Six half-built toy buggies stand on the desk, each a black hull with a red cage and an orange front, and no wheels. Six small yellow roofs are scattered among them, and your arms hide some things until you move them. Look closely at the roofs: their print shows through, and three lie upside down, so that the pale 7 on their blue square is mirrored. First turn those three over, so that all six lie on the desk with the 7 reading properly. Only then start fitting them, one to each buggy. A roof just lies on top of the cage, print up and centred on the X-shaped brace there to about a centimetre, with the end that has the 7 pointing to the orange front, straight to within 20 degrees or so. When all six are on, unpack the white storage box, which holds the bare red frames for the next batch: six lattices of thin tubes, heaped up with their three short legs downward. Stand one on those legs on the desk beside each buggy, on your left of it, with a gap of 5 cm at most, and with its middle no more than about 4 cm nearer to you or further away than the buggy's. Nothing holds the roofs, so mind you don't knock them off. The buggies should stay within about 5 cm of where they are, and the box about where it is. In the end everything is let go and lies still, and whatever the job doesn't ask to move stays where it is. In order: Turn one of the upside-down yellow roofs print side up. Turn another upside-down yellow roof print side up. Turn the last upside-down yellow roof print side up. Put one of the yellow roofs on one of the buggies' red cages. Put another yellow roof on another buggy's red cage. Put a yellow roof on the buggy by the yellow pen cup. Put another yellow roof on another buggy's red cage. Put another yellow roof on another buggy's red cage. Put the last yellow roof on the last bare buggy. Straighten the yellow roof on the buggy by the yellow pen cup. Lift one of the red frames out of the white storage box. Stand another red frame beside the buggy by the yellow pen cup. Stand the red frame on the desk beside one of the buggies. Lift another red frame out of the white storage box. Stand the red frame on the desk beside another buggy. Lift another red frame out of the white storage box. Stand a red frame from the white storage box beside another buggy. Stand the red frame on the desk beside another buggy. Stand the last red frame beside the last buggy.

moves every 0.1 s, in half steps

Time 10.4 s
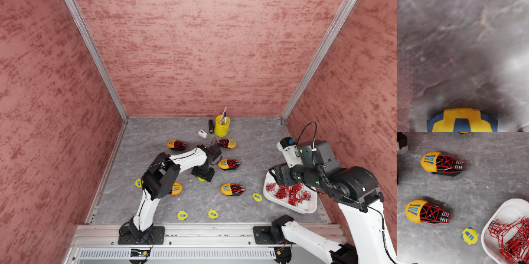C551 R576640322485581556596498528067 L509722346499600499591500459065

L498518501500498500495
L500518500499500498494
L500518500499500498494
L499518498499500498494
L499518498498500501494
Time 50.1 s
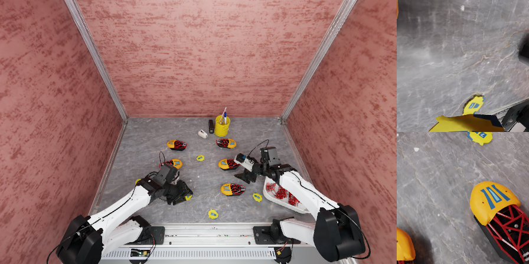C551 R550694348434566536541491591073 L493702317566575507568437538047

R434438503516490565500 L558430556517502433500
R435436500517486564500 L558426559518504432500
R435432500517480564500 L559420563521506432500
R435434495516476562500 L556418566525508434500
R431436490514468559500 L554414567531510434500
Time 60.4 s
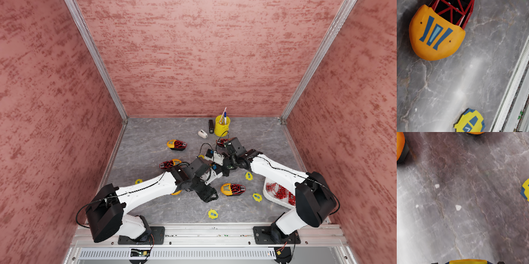C551 R518694348439578515526501597040 L521694315559580497547462420063

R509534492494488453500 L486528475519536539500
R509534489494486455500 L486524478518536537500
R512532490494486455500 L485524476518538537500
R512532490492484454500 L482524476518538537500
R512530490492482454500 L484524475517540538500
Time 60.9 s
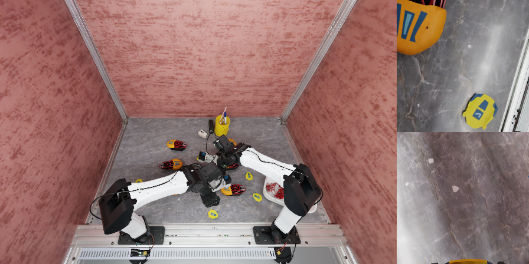C551 R517698349459591511520497598040 L522698310542591495531481407062

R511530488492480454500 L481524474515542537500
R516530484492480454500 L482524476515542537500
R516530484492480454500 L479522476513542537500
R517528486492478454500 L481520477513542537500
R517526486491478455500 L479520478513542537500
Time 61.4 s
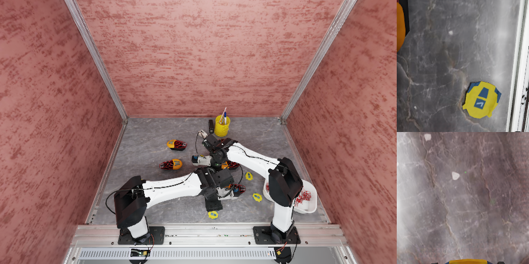C551 R515702350480598507509494599040 L524701305524597496506494400062

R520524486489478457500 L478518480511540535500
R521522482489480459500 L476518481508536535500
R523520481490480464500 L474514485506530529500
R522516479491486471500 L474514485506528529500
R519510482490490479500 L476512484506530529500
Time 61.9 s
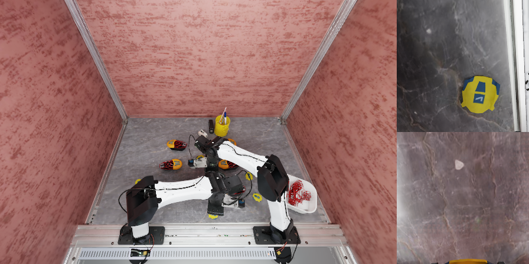C551 R516705349496600505500495600040 L524703302510600499485501401062

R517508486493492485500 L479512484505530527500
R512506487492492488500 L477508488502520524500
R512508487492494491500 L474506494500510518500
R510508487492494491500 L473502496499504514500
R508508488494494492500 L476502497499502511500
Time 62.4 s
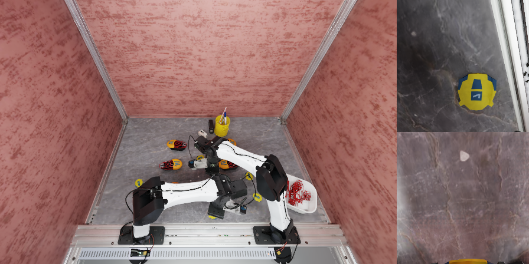C551 R517706349499600504498496600040 L524704301503600501474501403062

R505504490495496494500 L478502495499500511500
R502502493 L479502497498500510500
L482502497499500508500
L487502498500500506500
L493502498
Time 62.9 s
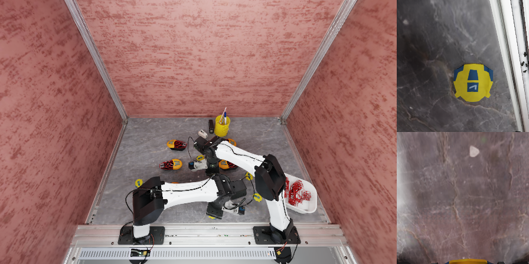C551 R518706348502600502496499600040 L522704301499600500474500404062

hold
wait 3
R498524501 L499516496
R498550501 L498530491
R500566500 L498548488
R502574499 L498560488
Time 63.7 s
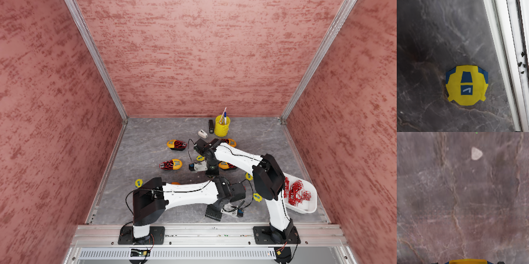C551 R518712347503600501496499600040 L520708299497600500472499404062

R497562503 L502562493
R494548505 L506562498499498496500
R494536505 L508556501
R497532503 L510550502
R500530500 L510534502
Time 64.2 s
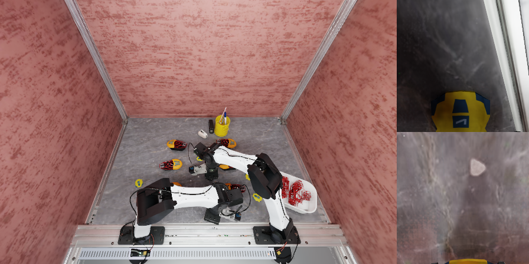C551 R518719348502600502496498600040 L520718298497600500472499404062

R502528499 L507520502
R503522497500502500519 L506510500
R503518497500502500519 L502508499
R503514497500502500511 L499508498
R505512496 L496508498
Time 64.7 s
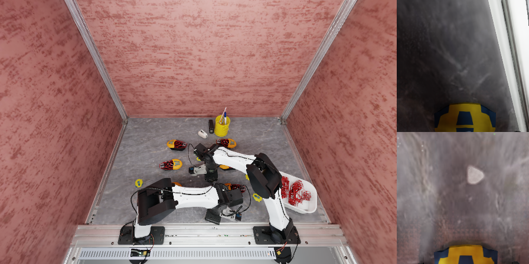C551 R517721348501600502496498600058 L521720298498600501472500404062

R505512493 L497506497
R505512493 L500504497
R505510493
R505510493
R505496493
